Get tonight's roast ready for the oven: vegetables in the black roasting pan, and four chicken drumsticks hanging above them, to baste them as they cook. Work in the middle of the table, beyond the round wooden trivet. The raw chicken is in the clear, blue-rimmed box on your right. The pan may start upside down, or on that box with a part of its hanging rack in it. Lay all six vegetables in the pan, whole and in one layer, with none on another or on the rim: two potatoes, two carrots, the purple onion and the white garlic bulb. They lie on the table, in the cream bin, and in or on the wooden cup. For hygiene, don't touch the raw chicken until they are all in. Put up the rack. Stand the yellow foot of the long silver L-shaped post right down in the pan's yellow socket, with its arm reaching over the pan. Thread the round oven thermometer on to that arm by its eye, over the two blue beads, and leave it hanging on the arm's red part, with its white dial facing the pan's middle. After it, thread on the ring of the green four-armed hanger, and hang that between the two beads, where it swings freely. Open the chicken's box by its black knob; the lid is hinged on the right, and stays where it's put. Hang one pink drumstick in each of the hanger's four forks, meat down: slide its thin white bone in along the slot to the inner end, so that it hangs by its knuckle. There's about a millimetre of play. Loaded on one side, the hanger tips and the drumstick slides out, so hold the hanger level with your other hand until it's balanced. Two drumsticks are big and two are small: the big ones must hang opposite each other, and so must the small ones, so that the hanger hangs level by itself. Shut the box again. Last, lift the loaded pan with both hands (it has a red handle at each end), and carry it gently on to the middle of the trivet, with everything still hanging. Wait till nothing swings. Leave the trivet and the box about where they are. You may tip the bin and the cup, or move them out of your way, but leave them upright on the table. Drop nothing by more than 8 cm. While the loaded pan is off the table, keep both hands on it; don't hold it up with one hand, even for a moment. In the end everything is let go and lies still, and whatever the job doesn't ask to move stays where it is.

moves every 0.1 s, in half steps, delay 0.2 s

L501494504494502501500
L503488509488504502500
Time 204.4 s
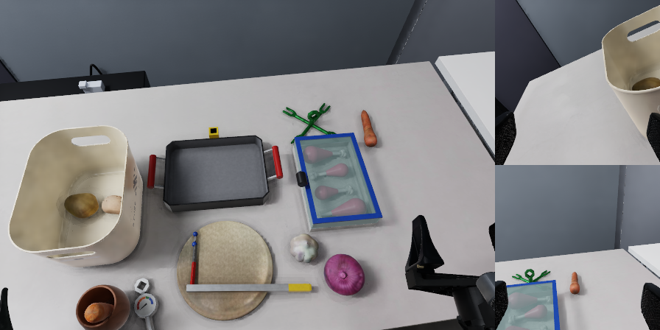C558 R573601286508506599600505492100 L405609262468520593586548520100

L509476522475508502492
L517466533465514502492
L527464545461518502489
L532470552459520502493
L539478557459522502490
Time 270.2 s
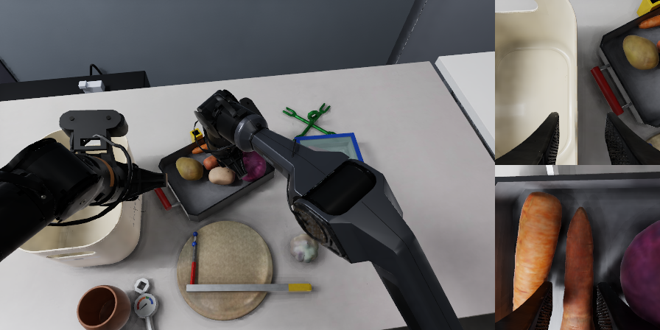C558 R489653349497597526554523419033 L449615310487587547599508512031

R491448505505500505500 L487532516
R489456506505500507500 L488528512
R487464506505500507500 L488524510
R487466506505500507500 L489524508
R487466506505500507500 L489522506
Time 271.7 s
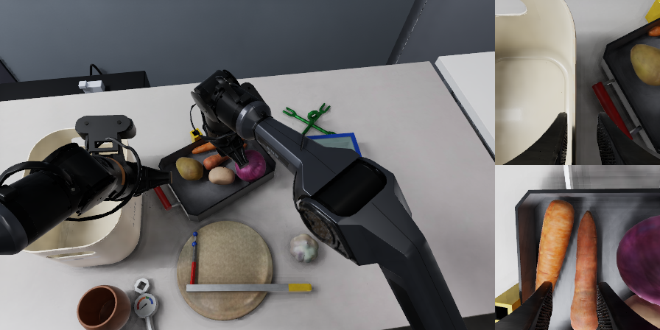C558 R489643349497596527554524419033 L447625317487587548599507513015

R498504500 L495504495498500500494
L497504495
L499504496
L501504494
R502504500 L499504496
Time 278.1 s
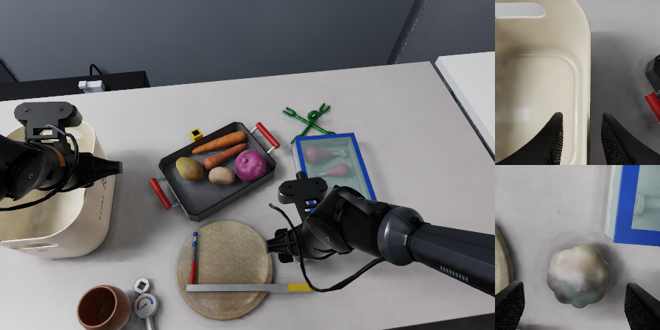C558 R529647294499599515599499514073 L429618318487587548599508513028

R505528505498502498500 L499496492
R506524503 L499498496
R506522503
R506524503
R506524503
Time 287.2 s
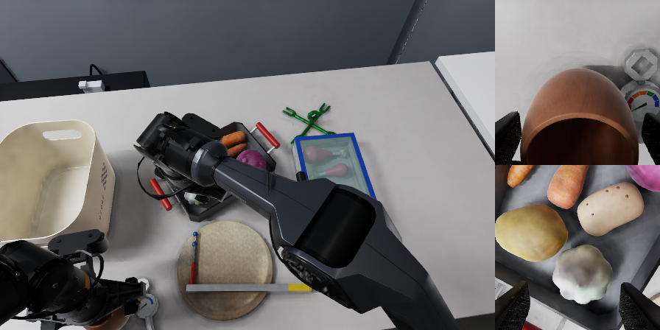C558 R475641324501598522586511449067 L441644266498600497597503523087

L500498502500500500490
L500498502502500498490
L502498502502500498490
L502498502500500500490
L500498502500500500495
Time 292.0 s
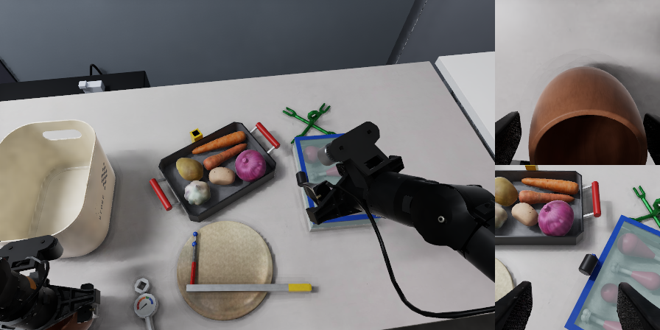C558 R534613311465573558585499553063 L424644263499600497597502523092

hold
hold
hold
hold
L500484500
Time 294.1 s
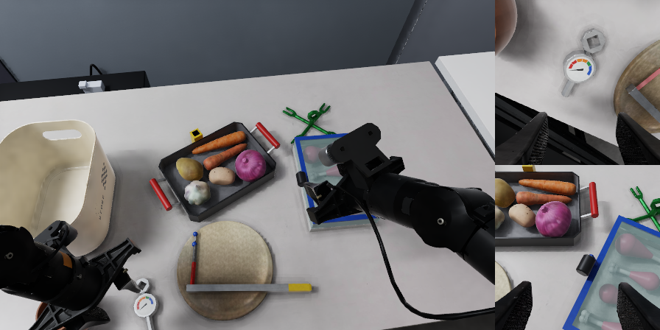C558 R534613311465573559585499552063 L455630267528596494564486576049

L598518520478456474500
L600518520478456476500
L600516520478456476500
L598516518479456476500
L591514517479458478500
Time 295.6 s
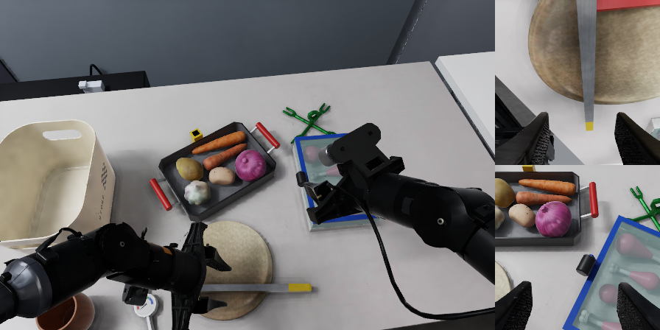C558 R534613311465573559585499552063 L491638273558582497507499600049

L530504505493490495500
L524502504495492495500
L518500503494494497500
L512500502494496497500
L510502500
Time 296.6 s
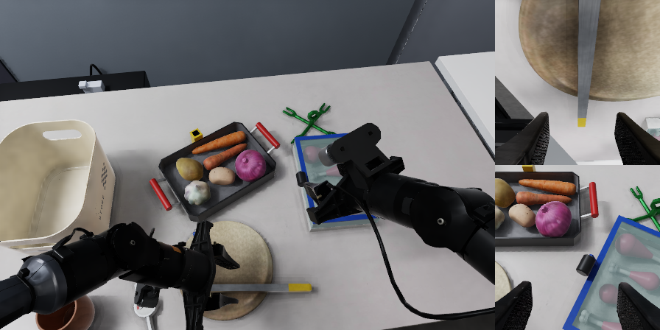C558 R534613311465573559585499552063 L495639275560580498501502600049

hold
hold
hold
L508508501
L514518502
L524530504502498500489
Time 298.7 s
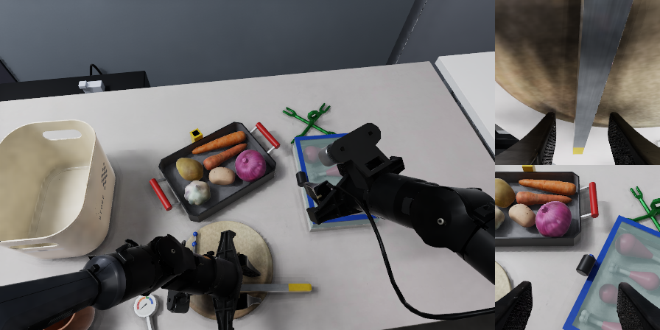C558 R534613311465573559585499552063 L504651275560580500497502600031

L500500500502502500489
L498500500502502500489
L500500500502502500489
hold
hold
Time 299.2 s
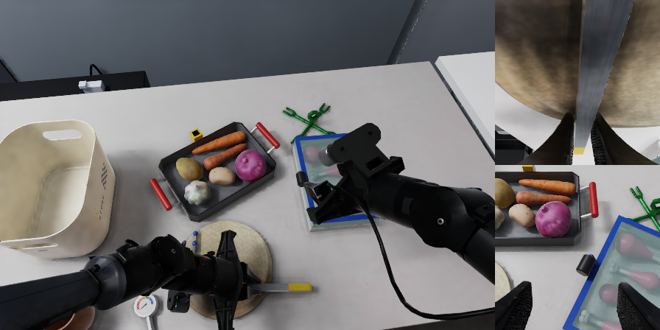C558 R534613311465573559585499552063 L504651275560580500498501600012

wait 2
L498482500
L498464500
L494444509506506501490
L493426517512514502490
L487432530521524505490
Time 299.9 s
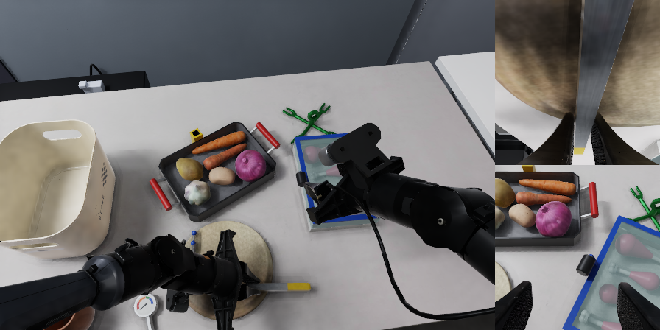C558 R534613311465573559585499552063 L504648276559581501498500600012

L479446541529530509490
L474458550535532510490
L471460552537534510490
L471458552537536510490
L471456554537538510490
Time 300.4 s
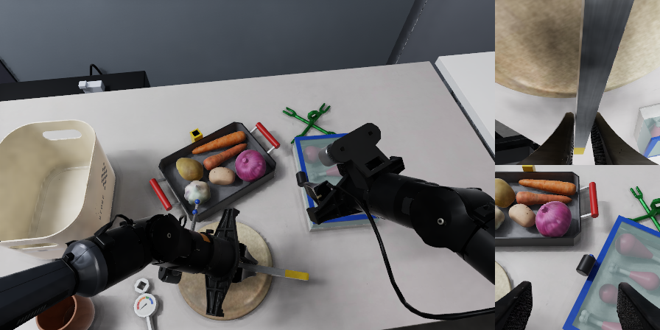C558 R534613311465573559585499552063 L501640283555583505518482597012

L471456554539538510490
L471456554539538510490
L471458552539538510490
L469456554539536510490
L469456554539536510490
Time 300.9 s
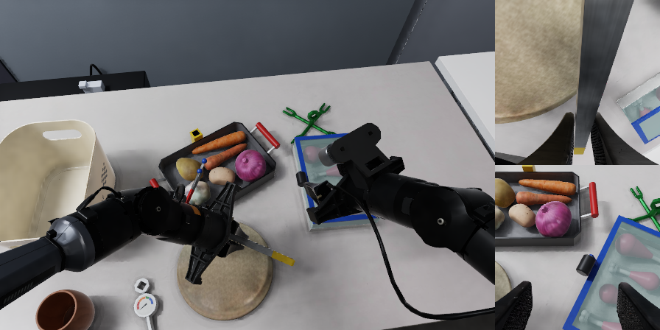C558 R534613311465573559585499552063 L496635294552585511543462582012

L469456554541536513490
L469456556541536513490
L469458556541536513490
R503498517503504496500 L469458554539538512490
R507496532505506495500 L469460554539538512490
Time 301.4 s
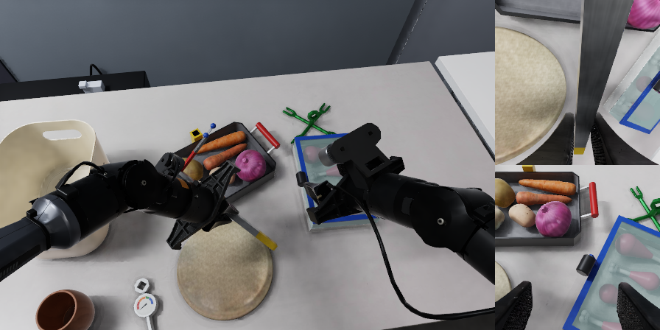C558 R534613311465573559585499552063 L491629304550584520564448557012

R506492562511508492500 L472466550535534512490
R505486584520508489500 L473472544533530511490
R503484592522508489500 L478476539527524510490
R493480592524506492500 L480476537525524508490
R481480592525502494500 L480474539525524508490
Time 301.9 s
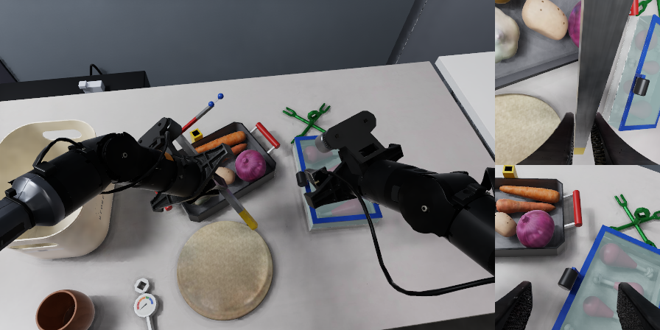C558 R536613321472570565588490547063 L486623314550582528577443528012

R475480591525498496500 L480474537525524508490
R460484587524492500500 L480476539525522508490
R448486583522488502500 L481476540525522506490
R443490578522484503500 L481476540525522506490
R432496568517478505500 L481476540525522506490
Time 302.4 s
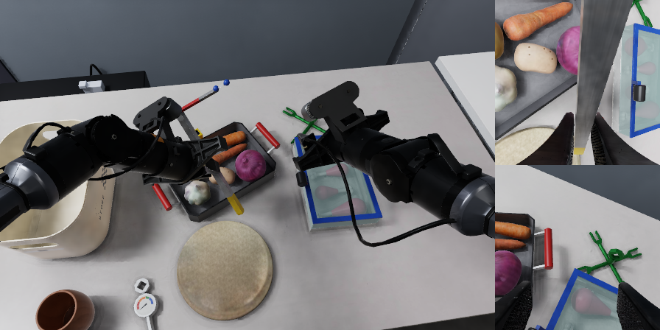C558 R532611339474561575587482545063 L483621322551580532583445505012

R422504558515474508500 L481476542525522508490
R417510551511470510500 L483478542525522508490
R413520539504468511500 L483478542525522508490
R411528526500466510500 L481478542527522508490
R416532517498468510500 L481478540525520506490
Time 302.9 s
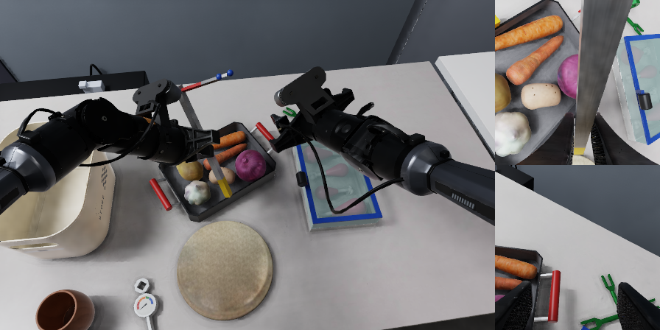C558 R520614350463554576581480554063 L480619329552577537585450484012

R418540505492468509500 L481476542527522508490
R421548497489466508500 L481476544527524508490
R432544493489470506500 L484476538523522508490
R435550486485470506500 L481476540525522506490
R438556480481470505500 L481476544529524507490
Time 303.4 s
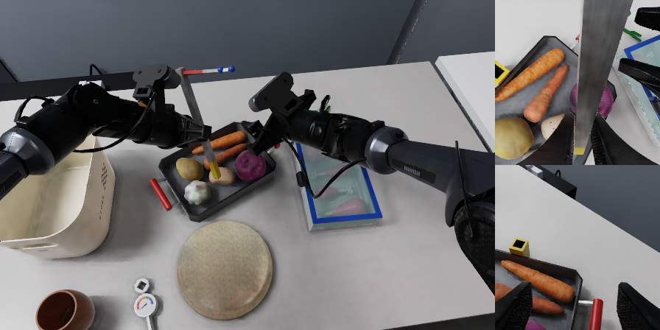C558 R504623352443555562567488573063 L477617339554573542583462460012

R448548482483474503500 L484476538525520506490
R461540480486478502500 L481474542527524508490
R468532483490484500500 L478472547529528509490
R478518488494490501500 L477470553535532512490
R485510495496494501500 L475470553535532510490
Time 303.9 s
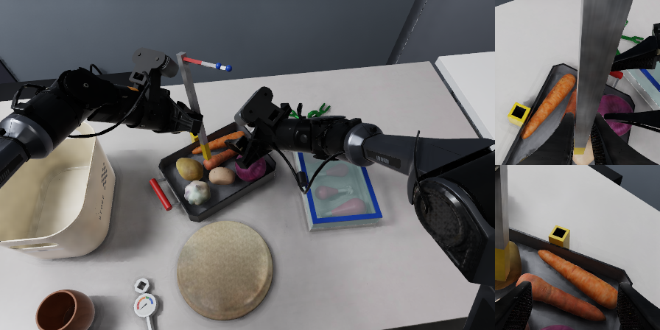C558 R497633349434559546556497583063 L474615348557569545576476440012

R488502498 L482476536525522506490
R490498500 L483478530521520505490
R492498501 L488480526519518505490
R492500501 L488480526519518505490
R494500499 L489480518514512502490
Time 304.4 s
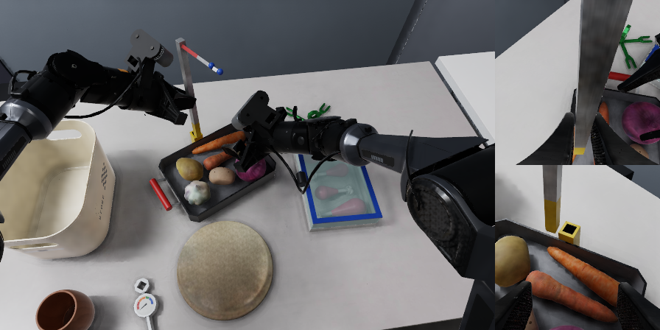C558 R495634348433560544554499584063 L471613357561564547566493425012

R496500499 L490488511508506499490
L493496503
L496500501
L494504501502500498490
L491508505
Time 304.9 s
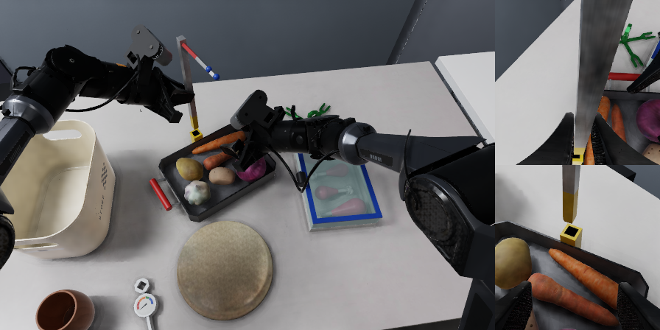C558 R495634348432560543553499585063 L470614359562563547561499420012

L491506507
L491500507
L491494505
L491490505
L491488505
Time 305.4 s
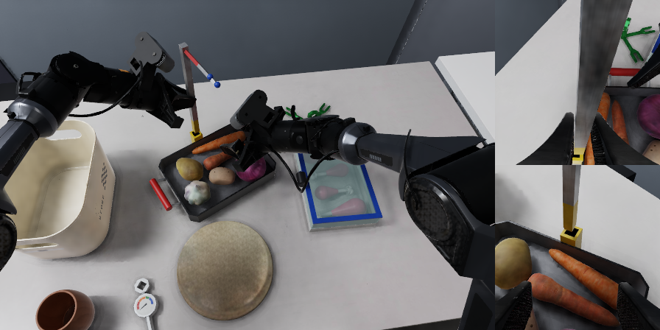C558 R495634348432560543553499585063 L470616359562563546560500420012

L491488505
L491488505
L493488503
L496490501
L498492500
L500492500
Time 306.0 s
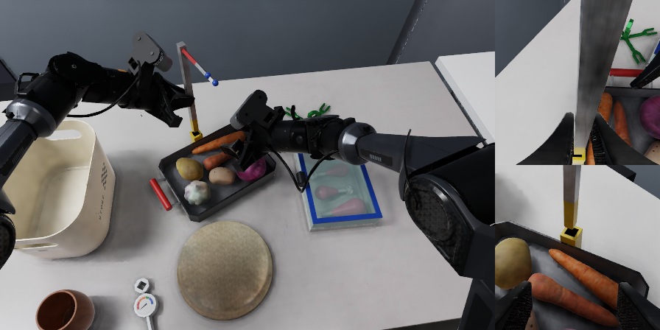C558 R495634348432560543553499585063 L469616360562563547561499421012

L500492500
L500492500
L500494500
L500496500
hold
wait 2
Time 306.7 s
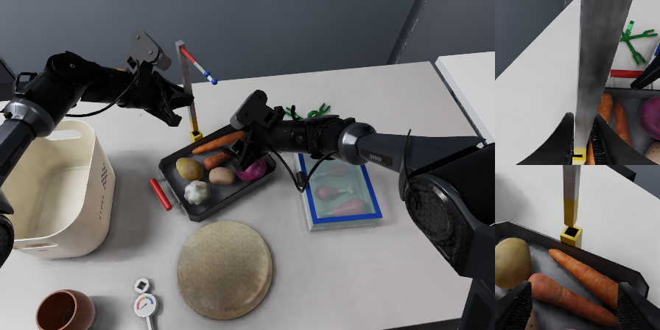C558 R495634348432560543553499585063 L469616360562562547561499421012

L500502500500502498490
L498504500
L498510500
L498518500498504498490
L498520498
L498522498498504498490
L501526496
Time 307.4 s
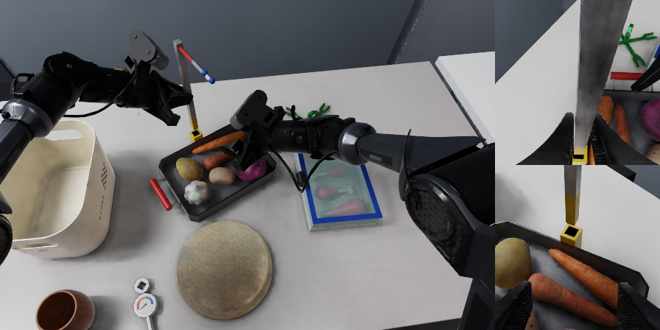C558 R495634348432560543553499585063 L469615360564560548561499420012

L503526496
L502522498
L502522498
L502522498
L502522498
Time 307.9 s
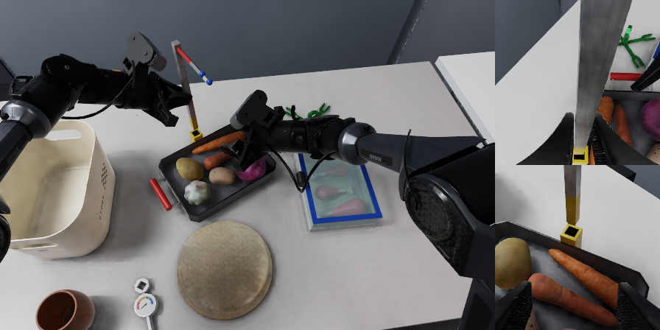C558 R495634348432560543553499585063 L469615360565559548560499420012

L500518498
L500512498
L500506498
hold
hold
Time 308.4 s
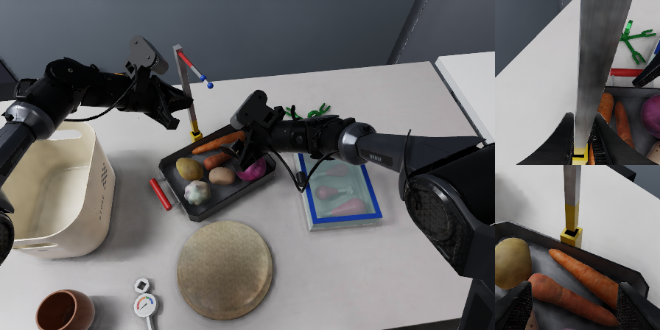C558 R495634348432560543553499585063 L469618360565560547560498420012

hold
L500500498500502500490
L501502496502504500490
L503502496
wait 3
L500500500
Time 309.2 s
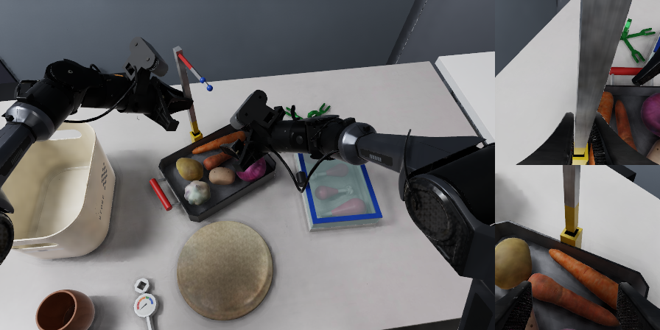C558 R495634348432560543553499585063 L469618360565560546559499419012

hold
L500504500
L500506500
L500508500
L500508500
L500508500
L500510502
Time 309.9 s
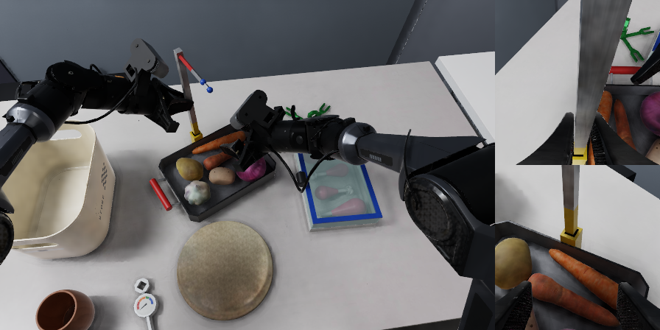C558 R495634348432560543553499585063 L469619360566560546558499419012

L499516504
L499524504
L497534504
L497542504
L497540504
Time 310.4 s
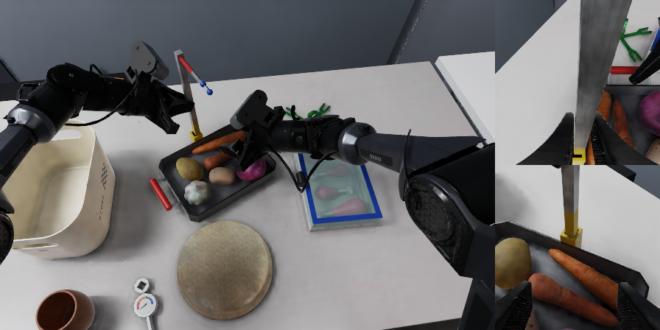C558 R495634348432560543553499585063 L469620360567558546557499418012

L498546502
L498552502497500506490
L496558501495500507490
L496562501495500507490
L496568501493498507490
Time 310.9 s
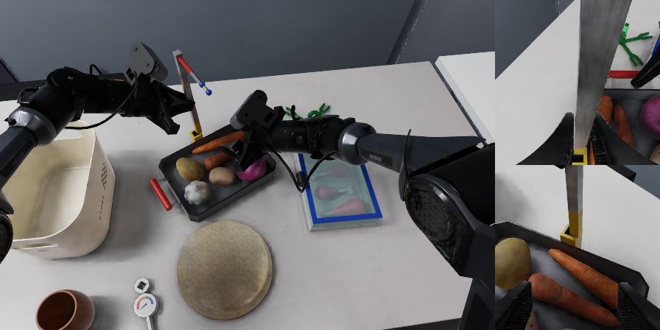C558 R495634348432560543553499585063 L469620360568556547557499418012

L496568501493498507490
L494570499493498507490
L494572499492500509490
L494572499492500509490
L496570497492500511490
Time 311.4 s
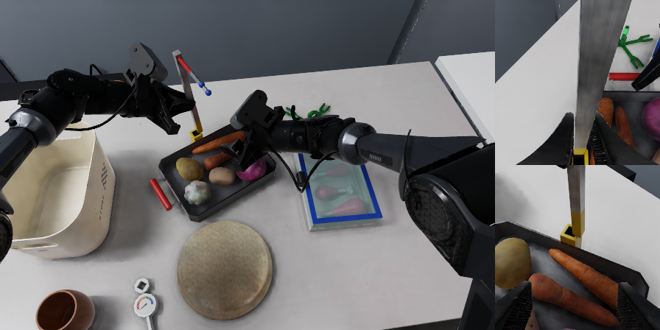C558 R495634348432560543553499585063 L469620360569555548558500418012

L496570497492500511490
L494570497490498511490
L494570497490498511490
L494568499491498509490
L496566497492500509490
L494566497492500511490
L496568497492500511490
L496566497491500509490
L496566497491500509490
L494566497492500511490
L496568497492500511490
L494568497490500511490
L496566497492500511490
L500500500500500500490
hold
L498508500
L498510500
L498508500
L500506500
L498500500
L498496498
L497498495495500505490
L495498493492500509490
L493498493492500509490
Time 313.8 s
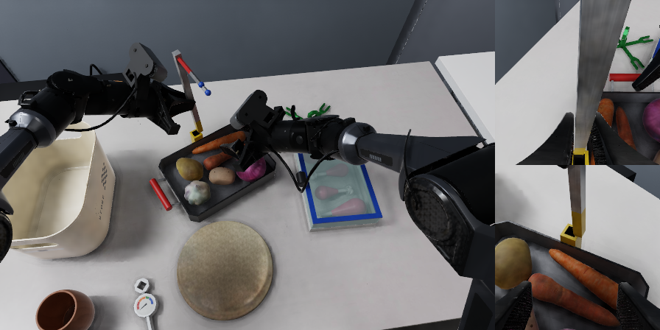C558 R495634348432560543553499585063 L469620361568555548558499419012

L493498493494500509490
L495498493497502508490
L497498493497502506490
L497498493
L497498493
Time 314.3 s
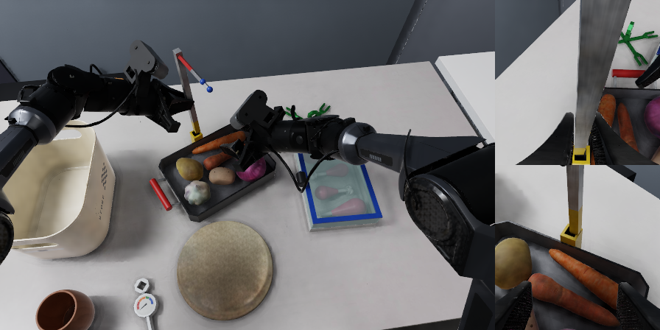C558 R495634348432560543553499585063 L469620361566558548560499420012

L497498493
L499498494
L499498494
L500492500
L500490500
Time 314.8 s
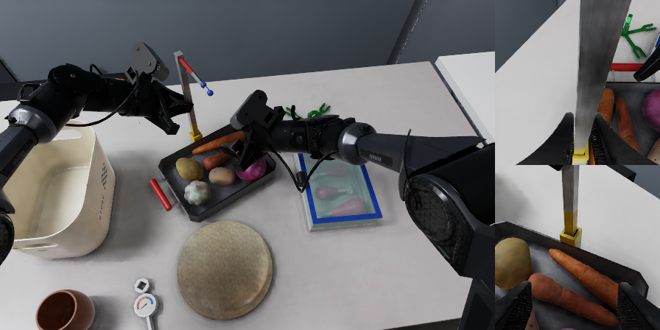C558 R495634348432560543553499585063 L468621360565561546558500419012

L500492500
L500492500
L500492500
L500492500
L500494500
L500494500
L500496500
hold
L500502500
L500506500502500498490
L500508502
L500512502502498498490
L502518502
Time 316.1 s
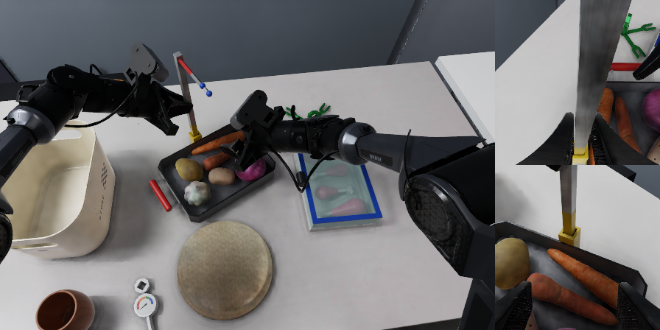C558 R495634348432560543553499585063 L468621359565560546558499419012

L502526502
L501528504
L503528505
L501524504
L503526505
